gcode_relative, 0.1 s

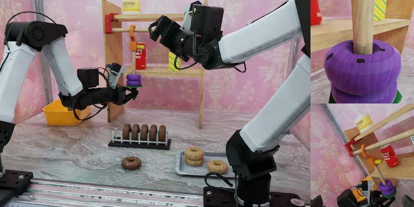R 282 -85 355, 77 61 17, 61 -63 -49, 95. L 454 53 146, 68 -73 -3, -73 -68 1, 20. Camera -508 -185 358, 96 15 -25, 16 -99 0

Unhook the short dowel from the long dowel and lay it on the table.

T2 G91 G1 X0.0 Y0.0 Z0.0 A0.0 B0.0 C0.0 S8.3
